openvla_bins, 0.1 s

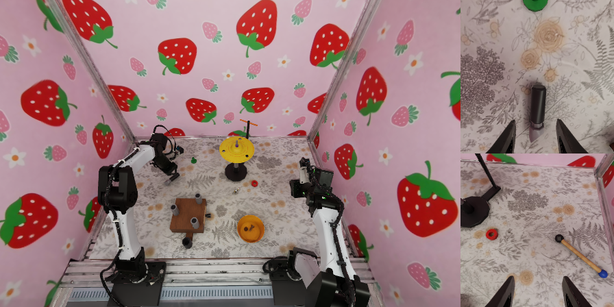R 287 125 815, -6 -13 99, 100 -7 5, 52. L -308 90 1002, 13 47 87, 77 50 -39, 43. Camera 898, -1 -64 -77

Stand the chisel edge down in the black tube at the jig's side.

129 128 126 128 128 129 140 129 128 129 127 129 129 119
